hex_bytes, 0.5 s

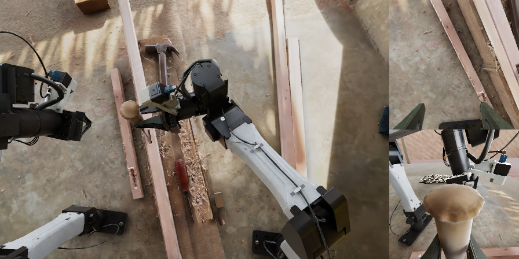R -138 467 155, -97 7 -22, -22 1 97, 30. L -317 518 163, 7 95 31, 98 0 -21, 69. Camera 771, -1 96 26, 100 1 0

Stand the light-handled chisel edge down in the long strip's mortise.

7747FF804800800800FFF8008008008008008003CC
